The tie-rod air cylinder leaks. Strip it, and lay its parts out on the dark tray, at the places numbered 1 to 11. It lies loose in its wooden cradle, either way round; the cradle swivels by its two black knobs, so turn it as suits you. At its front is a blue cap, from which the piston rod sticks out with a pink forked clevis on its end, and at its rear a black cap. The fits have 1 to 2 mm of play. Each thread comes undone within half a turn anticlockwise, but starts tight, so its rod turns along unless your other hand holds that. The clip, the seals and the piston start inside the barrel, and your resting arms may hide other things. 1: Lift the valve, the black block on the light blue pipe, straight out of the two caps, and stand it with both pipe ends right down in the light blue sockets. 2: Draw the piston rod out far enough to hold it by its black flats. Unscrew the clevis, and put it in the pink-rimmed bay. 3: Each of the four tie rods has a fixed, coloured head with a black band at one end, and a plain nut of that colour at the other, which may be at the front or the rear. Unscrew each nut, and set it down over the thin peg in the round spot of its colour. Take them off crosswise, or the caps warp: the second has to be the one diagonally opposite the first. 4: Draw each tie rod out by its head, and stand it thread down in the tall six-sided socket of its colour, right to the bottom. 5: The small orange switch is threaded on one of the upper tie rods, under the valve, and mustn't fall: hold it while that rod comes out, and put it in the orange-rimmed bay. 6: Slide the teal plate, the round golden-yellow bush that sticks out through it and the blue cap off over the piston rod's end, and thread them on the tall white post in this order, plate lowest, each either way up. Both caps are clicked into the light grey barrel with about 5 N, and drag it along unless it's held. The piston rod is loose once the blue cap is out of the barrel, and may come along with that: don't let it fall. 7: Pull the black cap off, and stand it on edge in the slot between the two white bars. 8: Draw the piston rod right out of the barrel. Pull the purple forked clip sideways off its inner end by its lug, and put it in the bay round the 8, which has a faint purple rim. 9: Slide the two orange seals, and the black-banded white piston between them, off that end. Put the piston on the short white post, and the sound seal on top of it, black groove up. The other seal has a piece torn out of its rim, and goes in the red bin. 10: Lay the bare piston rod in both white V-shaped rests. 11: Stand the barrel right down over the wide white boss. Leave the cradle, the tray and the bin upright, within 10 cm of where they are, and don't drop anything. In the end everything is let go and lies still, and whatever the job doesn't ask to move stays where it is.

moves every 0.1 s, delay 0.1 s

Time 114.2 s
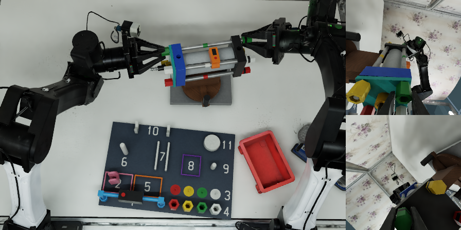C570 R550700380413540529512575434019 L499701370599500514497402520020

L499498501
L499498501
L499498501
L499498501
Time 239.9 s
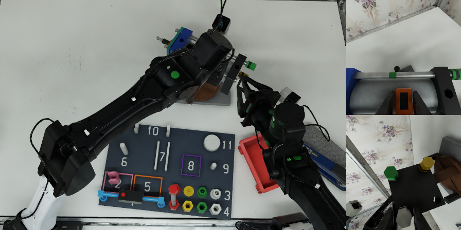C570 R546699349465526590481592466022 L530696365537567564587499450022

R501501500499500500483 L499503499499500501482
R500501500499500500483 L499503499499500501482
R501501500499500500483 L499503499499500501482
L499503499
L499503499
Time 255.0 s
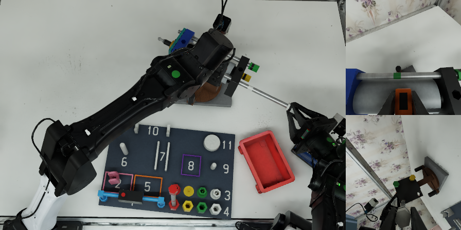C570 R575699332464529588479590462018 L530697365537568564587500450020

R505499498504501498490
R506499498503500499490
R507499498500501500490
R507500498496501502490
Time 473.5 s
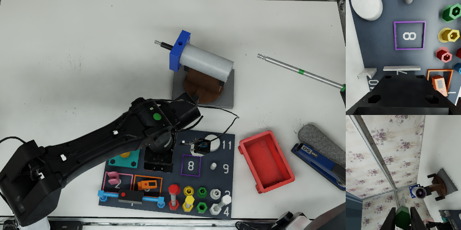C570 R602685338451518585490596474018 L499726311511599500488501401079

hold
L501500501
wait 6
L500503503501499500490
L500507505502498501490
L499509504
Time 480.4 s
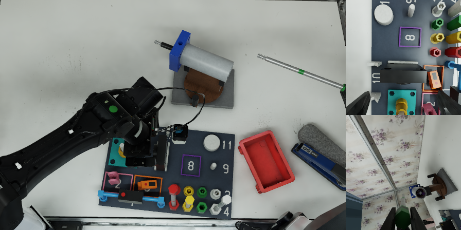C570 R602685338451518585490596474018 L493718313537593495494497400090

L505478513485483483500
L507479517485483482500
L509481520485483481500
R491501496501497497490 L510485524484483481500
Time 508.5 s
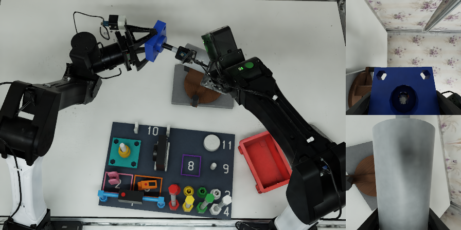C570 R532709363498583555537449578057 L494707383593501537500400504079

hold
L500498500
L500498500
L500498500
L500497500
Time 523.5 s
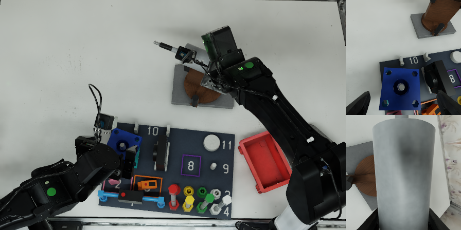C570 R532709363498583555537449578057 L470712315531569566594486470090

L518490530486494477495
L523487534487495475495
L527483538489495474489
L527482541490495473491
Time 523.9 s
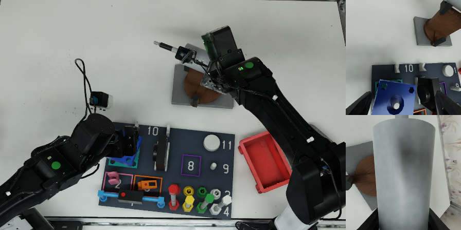C570 R532709363498583555537449578057 L473712324537573557593465485084

L522483529494497479495
L521483530494497479487
L521481534493496479487
L518482532495497482493
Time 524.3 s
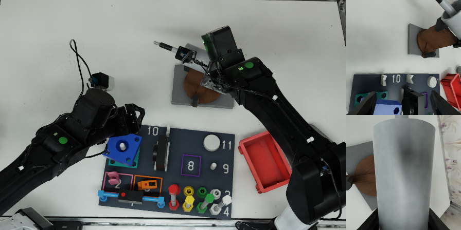C570 R532709363498583555537449578057 L478711334546572552585448496068

L518482535495496481492
L518482535493496480492
L515482531495496483495
L515481535494495481500
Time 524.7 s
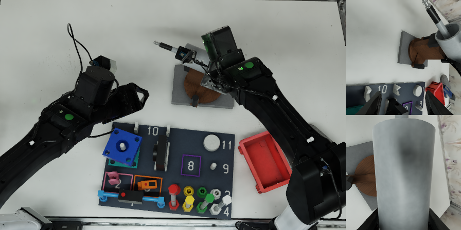C570 R532709363498583555537449578057 L482710345554569549576435508058

L517481535492495479500
L514482530494496483500
L514483531493495482500
L514483530492495481500
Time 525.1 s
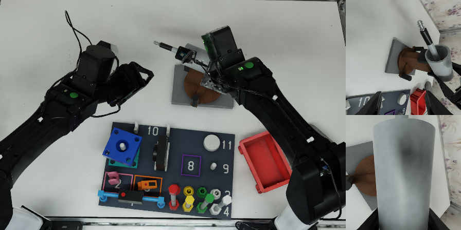C570 R532709363498583555537449578057 L486707354561564547564426519057

L512483526495496484500
L511485527494496483500
L512485523493496483500
L512485524494496483500
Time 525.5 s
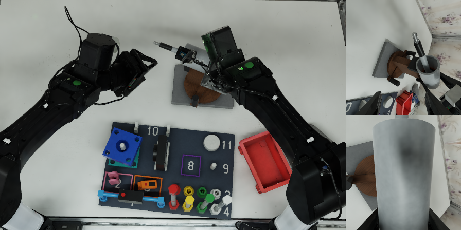C570 R532709363498583555537449578057 L490706361567560545552420529057

L511487522494496484500
L511489518495496485500
L510489518496496486500
L509488516497497487500
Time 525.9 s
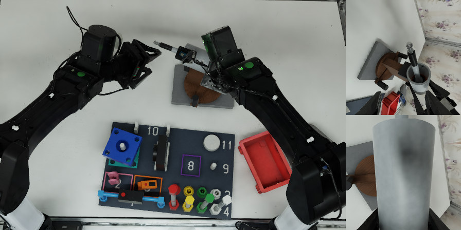C570 R532709363498583555537449578057 L493705366571555544540417539057

L507488514498498490500
L507488513499498490500
L507490512499498490500
L508492511498498490500
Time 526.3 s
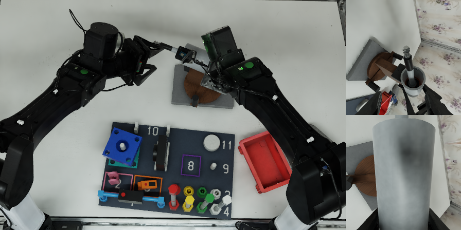C570 R532709363498583555537449578057 L495705369574551544531416544057

L508494510498499491500
L506494508499500493500
L505492506501500495500
L504490506502501496500
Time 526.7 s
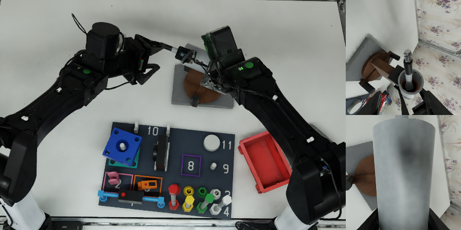C570 R532709363498583555537449578057 L497706370576548544525417549057

L503490505503501497500
L502491505503501498500
L503492505503501498500
L502493504502501498500
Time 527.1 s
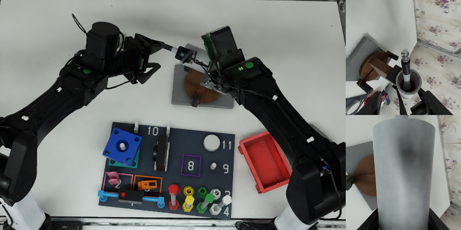C570 R532709363498583555537449578057 L497705371576547544524416548057

L501495503
hold
hold
hold
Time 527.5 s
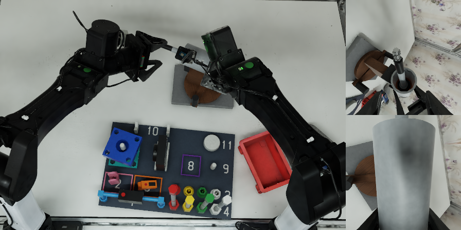C570 R532709363498583555537449578057 L498703371578545544523415547057

hold
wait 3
L501503502500501499500
L502506505499502497500
L503508507498502496500
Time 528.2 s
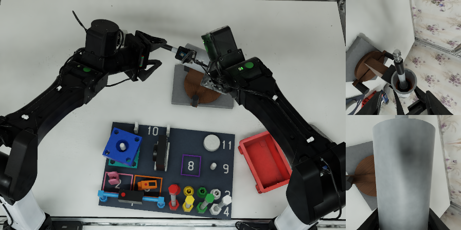C570 R532709363498583555537449578057 L498704372578545544523415547057

L503509508498502495500
L504506507498503494500
L504503507499503494500
L504500505500502495500
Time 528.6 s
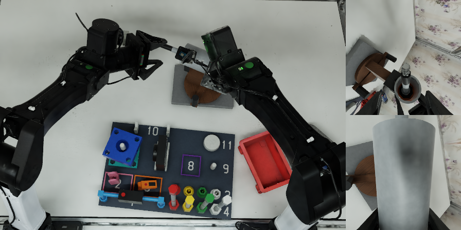C570 R532709363498583555537449578057 L498708374580543541520416550057

L503498502501502497500
L503496500
L502497499
L501498499
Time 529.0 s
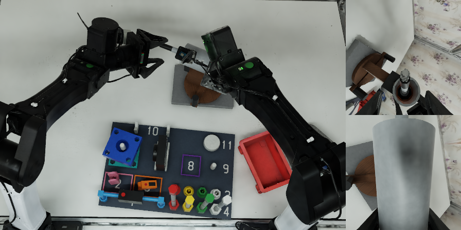C570 R532709363498583555537449578057 L499708375582541540518415550057

hold
L502502500
L504505500
L504508501
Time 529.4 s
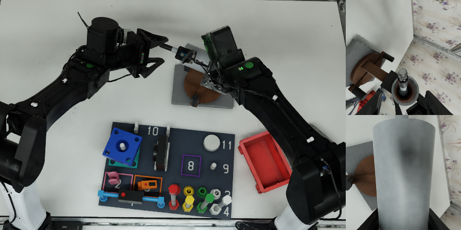C570 R532709363498583555537449578057 L499707376583540540518415549057

L505510501
L506509501
L507508502
L507506503
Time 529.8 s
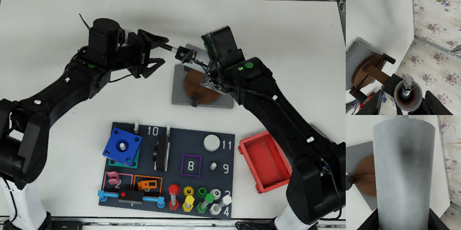C570 R532709363498583555537449578057 L499710376583540540518415549057

L509504503
L510501503
L511498503
L510497503
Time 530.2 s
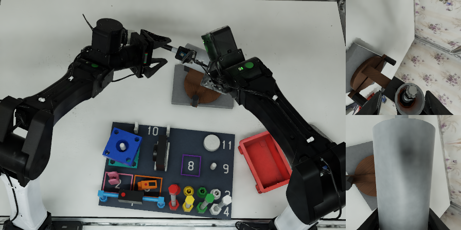C570 R532709363498583555537449578057 L501711377583540539518415549057

L509497503
L506501502
L504504500
L502507499497498502500
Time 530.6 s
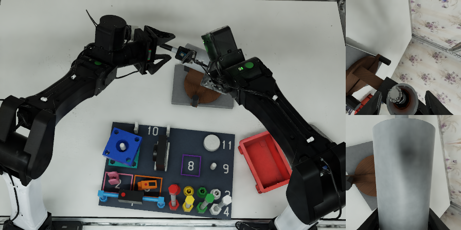C570 R532709363498583555537449578057 L504708379584538540517414547057

L502507498497498502500
L502507498498498502500
L502507498498499502500
L501506498498499502460
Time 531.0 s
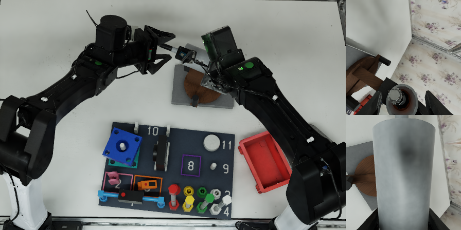C570 R532709363498583555537449578057 L504709379583539540517414548057

L500505499498499501460
L499504500499499501462
L499502500500500500482
L500500500500500500488
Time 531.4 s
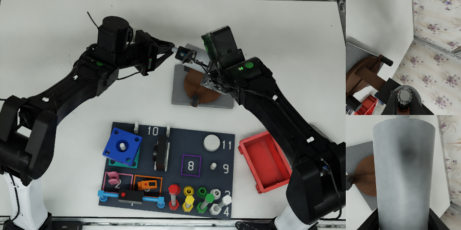C570 R532709363498583555537449578057 L504710378582540540518415549014

L500501500500500500488
L500500500500500500488
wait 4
L499499500501500501490
R500499500 L499498500501499502490
L498497500501499503490
L498496499502499503490
L497494499502499504490
L496493499503498505490
L496492498503498506490
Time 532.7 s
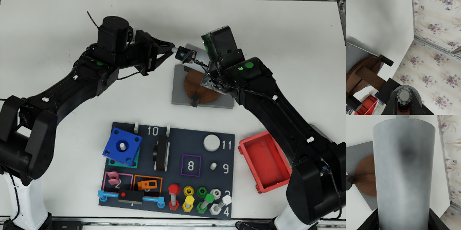C570 R532709363498583555537449578057 L504710378582541540518415550014

L495492498503497506490
L495492499503497506490
L495493499503498505490
L491493501502498504490
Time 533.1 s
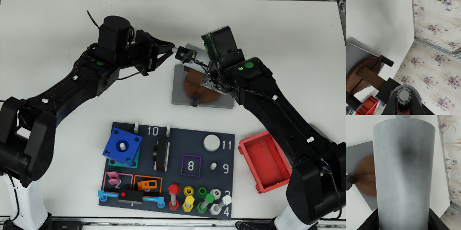C570 R532709363498583555537449578057 L504709378581542541520415549014

L486493503502498504490
L483493505502498503490
L482494505502499503490
L478494506502499503490
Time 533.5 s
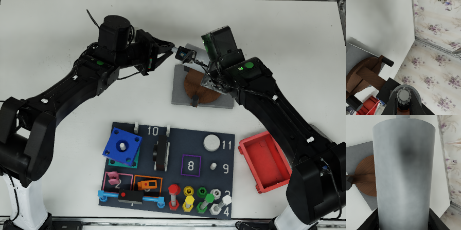C570 R532709363498583555537449578057 L504709378581543541520415549014

L477494507502499503490
L477494507502499503490
L478493506502499503490
L478493506502499503490
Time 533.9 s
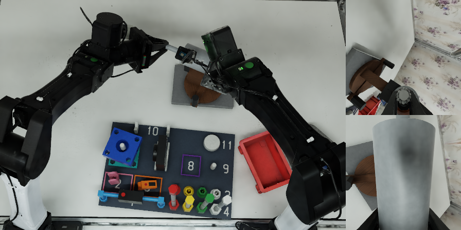C570 R532709363498583555537449578057 L500709380580543541520415549013

L479494506502499503490
L479494507502499502490
L479494507502499502490
L479494507502500502490
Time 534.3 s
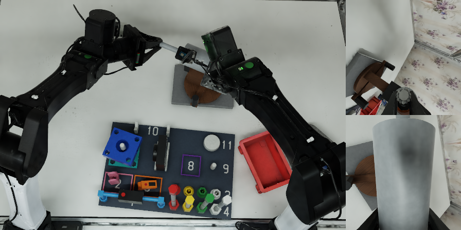C570 R532709363498583555537449578057 L495709382580543542521415549013

L480494507502500502490
L481494507
L482494507
L482495507
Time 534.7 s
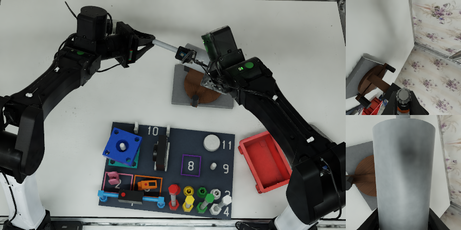C570 R532709363498583555537449578057 L491709384579544542521415549013

L483495507
L483495507
L483495508
L482495508
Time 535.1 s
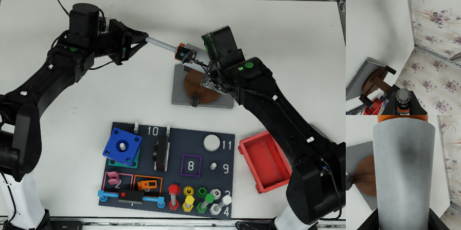C570 R532709363498583555537449578057 L486709386578545543521416549013

L480495509
L480495509
L480494509
L482494508
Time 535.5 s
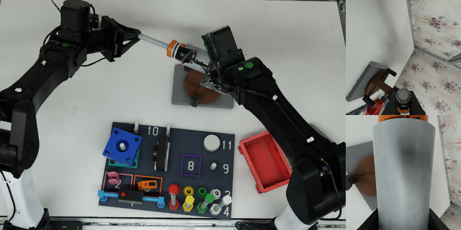C570 R532709363498583555537449578057 L481709389578545543521416550014

L486492506503502500490
L489492504503503499490
L494491502503503499490
L495487502503503498490
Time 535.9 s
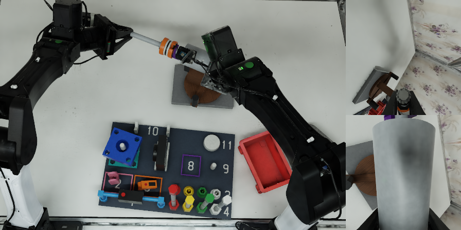C570 R532709363498584555537450578057 L476711391576547544522417551014

L496484503504504497490
L494483504504504497490
L493484504504504497490
L495485502503504497490
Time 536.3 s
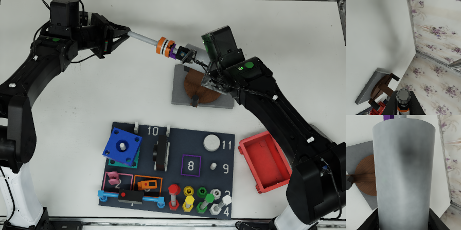C570 R532709363498584555537450578057 L474711392576548544523417550013

L499485500503504496490
L502485499503504496490
L503485499503504496490
L503485499504504496490
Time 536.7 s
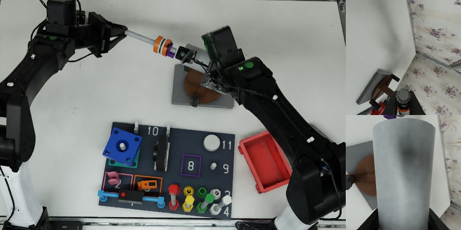C570 R532709363498584555537450578057 L472711393576548544523417551014

L503485499504504496490
L502485499504503497490
L501487501504502498490
L501488502503501499490
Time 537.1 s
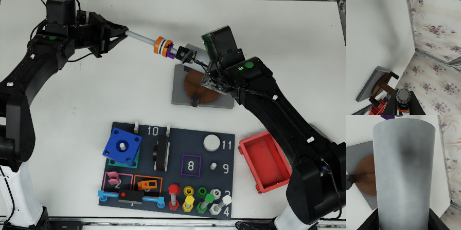C570 R532709363498584555537450578057 L473711392578546542523416550013

L500490502503501499490
L500493501
L500497500
hold
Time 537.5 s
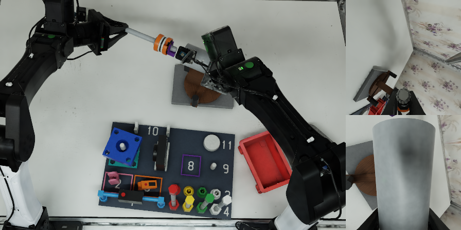C570 R532709363498584555537450578057 L473708393579544542522415548014

hold
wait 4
R500500500500500500524
R500500500500500500524
R500500500500500500522
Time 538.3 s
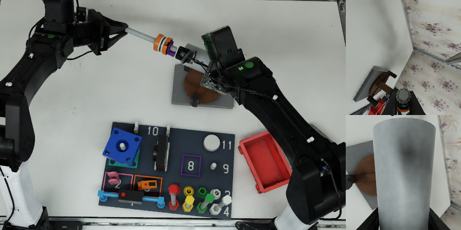C570 R533709362499584554537450578068 L473708393579544543522415548014

R498497504
R497496506503500501500
R497496506503500501500
R497488500503500501500
R498481495503500501500
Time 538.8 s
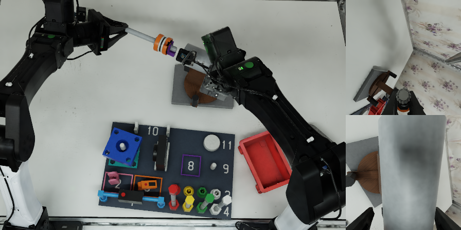C570 R533710362499585553537451579079 L473708393579544543522415548013

R499473490503500501500
R499466485503500501500
R499460482504500501500
R500458481504501501500
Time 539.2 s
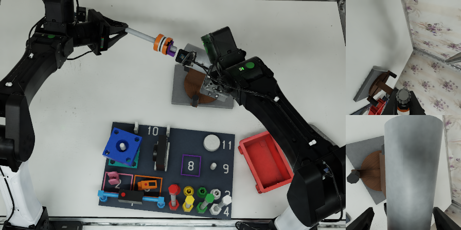C570 R533707360499585552536451580079 L473708393579544543522415548013

R502465484503503506500 L500491506500496500490
R504472488503506511500 L501483512500493500490
R503475490504508517500 L505473513501488498490
R500474492505509522500 L509464512502485497490
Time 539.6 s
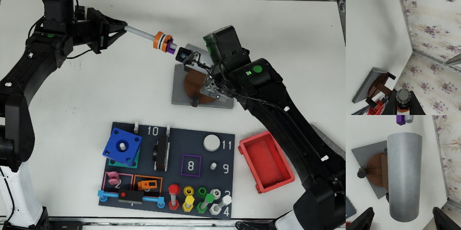C570 R532698356495583555539450578079 L472707394577545546521415548014

R498474495505509525500 L517461501504483494490
R495473499506509526500 L521460494507482492490
R493476501505507522500 L517470493506483492490
R492474502506507523500 L517472493508481489490
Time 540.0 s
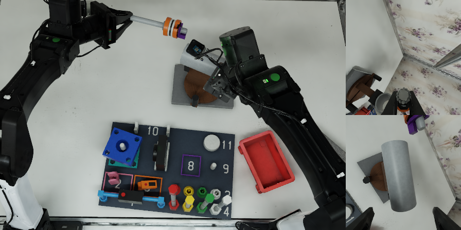C570 R533692355485579559554456572079 L479694392572539557511412546014

R491470504506508526500 L517470493510479487490
R491465505507509529500 L516469491513478484490
R490459507508510530500 L518461492516478483490
R489457507508510531489 L514457498519478481490
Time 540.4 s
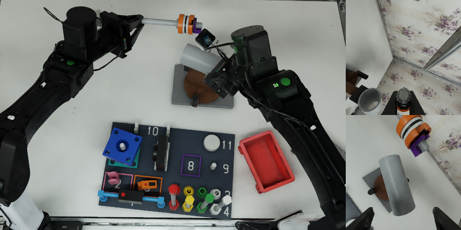C570 R531687356474572564567466566079 L486688385566529570497409541013

R489456508508509531489 L509455502520477480490
R490456508508509531486 L506456504520477479490
R490454508508509531492 L504457505520477478490
R490452507508509531490 L503458506520478478490
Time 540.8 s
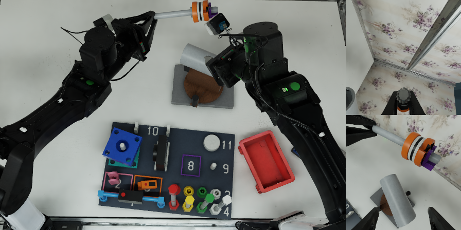C570 R529677359463559572580481557064 L494678383557508582478406525013

R491450506509510532494 L503462507519478478490
R492449505509510532493 L505470508517477479490
R492448504509510532495 L508474509515477479490
R492447504509509532500 L510470506514476478490
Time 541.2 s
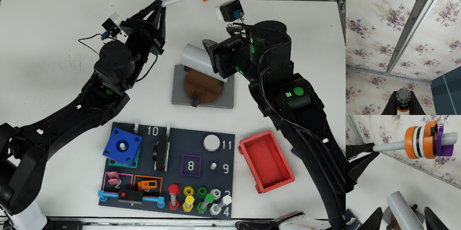C570 R527667362457545579588499548054 L498667382541485590459409503013

R493447504510509531500 L509466503514476477490
R493448502510509531500 L509467497512475477490
R494449501510510531500 L509473492510474479490
R496450501510510532500 L508484486505473481490
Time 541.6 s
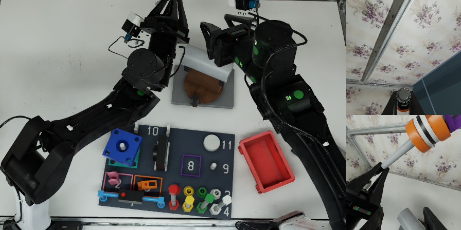C570 R524657364455528585589519541053 L506655381519467592443420483013

R499452501510510530500 L506494483501475483490
R501459500509509525500 L501505488498479487490
R500462500508508524500 L498511489496482490490
R500467500507507523500 L498515489495485493490
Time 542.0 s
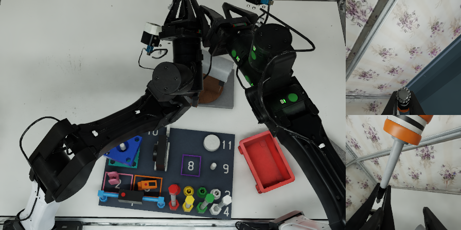C570 R523648366457512590586537536052 L510647374494462592435432467013

R500471500507507521500 L501518490494487495490
R501474503507508521500 L504520495495491497490
R501479504506507520500 L505521501496495500490
R501482506505507519500 L505523506496497502490
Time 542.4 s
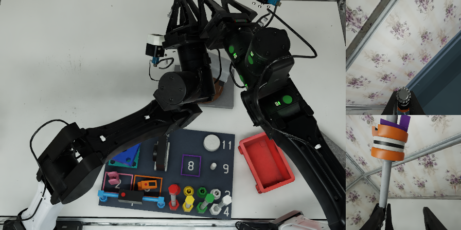C570 R522642367461500592580550533052 L508645369481465592433437462013

R501485505505506517500 L507522507496498503490
R501486505505506516500 L508522507497499504490
R500487504505506516500 L509521508497499504490
R501488504505505515500 L509519507497500504490
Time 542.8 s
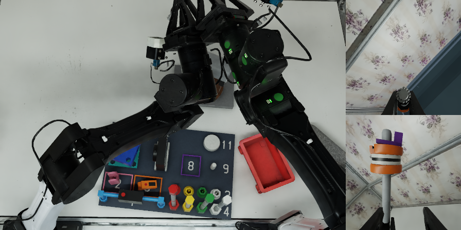C570 R521639369466493594575559531052 L508647369479466592433436461013

R502490502504504511500 L506513505498500503490
R503492500503503508500 L502503502
R503492498503502506500 L500498500
R502493497503501505500 L500498500
